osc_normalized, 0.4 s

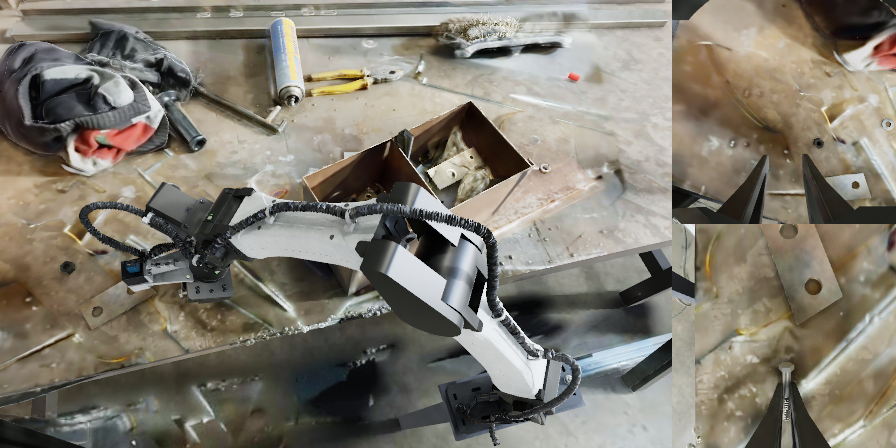R 272 139 17, 0 43 -90, 100 1 1, 8. L 344 418 126, 49 14 -86, 30 -96 1, 36. Camera 3 -6 700, 43 -14 -89, -23 -97 4

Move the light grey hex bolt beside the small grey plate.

[-0.004, -0.001, 0.003, -0.004, 0.002, -0.003, 0.96, 0.000, 0.000, 0.000, 0.000, 0.000, 0.000, 0.23]
